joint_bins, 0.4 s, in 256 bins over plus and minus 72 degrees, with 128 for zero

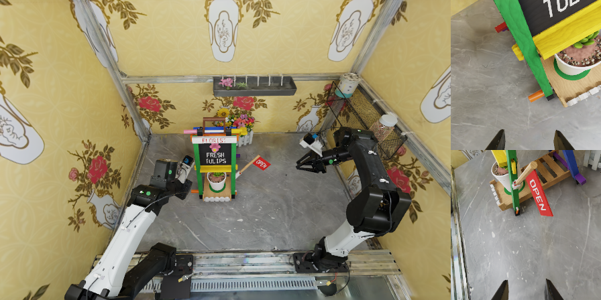R joints -13 95 95 -91 -51 -72, 304 -235 268, 14 78 -61, 87 -39 -29, 32. L joints -17 54 58 -52 -2 16, 254 232 240, 64 -17 -74, -46 -87 -19, 43. Camera -140 64 889, 65 0 -76, -1 -100 -1

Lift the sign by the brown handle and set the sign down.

128 128 128 128 128 128 86 151 122 104 139 151 106 162
